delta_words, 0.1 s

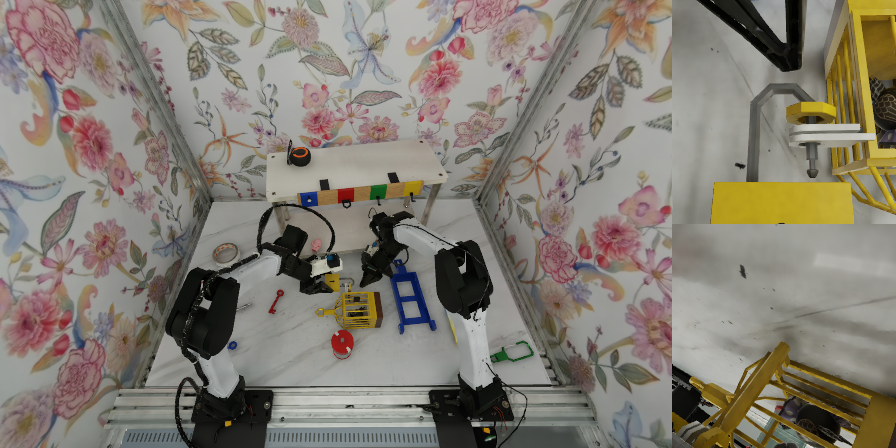R 75 810 427, -52 77 -37, 86 49 -18, 0. L -30 793 424, 71 71 2, 3 -1 -100, 54. Camera 878, -1 77 64, 100 1 0

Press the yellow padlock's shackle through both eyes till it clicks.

L up 2 away 1 tipaway 0 close 41
